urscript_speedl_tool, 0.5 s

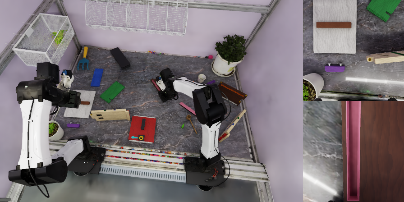R 103 873 528, -12 97 22, 87 0 49, 34. L -337 632 360, -4 93 37, 100 6 -5, 61. Camera 888, 2 87 50, 100 -2 0

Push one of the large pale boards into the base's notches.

speedl(in_tool([-0.007, -0.001, -0.016, -0.01, -0.02, 0.00]), a=5) # right
rq_move(156) # right
speedl(in_tool([-0.005, 0.005, 0.008, 0.02, -0.06, -0.19]), a=5) # left
rq_move(159) # left
